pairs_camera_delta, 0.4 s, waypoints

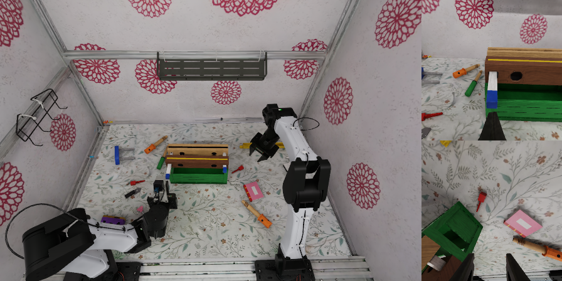R 189 65 883, -26 60 76, 76 61 -22, 38. L -172 170 821, 2 -68 73, 100 1 -2, 0. Camera 881, -1 -64 -77

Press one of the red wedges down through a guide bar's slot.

R: position x=-15 y=+14 z=+88 rotation rx=-15.9 ry=+11.9 rz=+14.4 grip=-1 | L: position x=+0 y=+0 z=+0
